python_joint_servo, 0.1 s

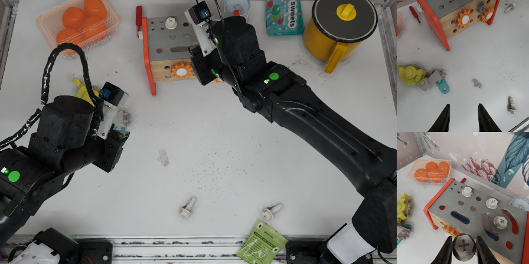R joints 37 101 84 -16 3 -1, 427 4 238, 69 47 -55, 57 -82 3, 28. L joints -29 57 58 -51 1 0, 238 165 227, 53 -33 -78, -51 -86 1, 33. Camera 12 10 876, 33 -1 -94, 0 -100 1
right.servo_j([0.653, 1.759, 1.470, -0.282, 0.060, -0.018])
right.gripper.move(0.028)
left.servo_j([-0.514, 0.988, 1.007, -0.895, 0.013, 0.004])
left.gripper.move(0.033)

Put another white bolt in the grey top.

right.servo_j([0.633, 1.823, 1.595, -0.286, 0.040, 0.008])
right.gripper.move(0.000)
left.gripper.move(0.032)
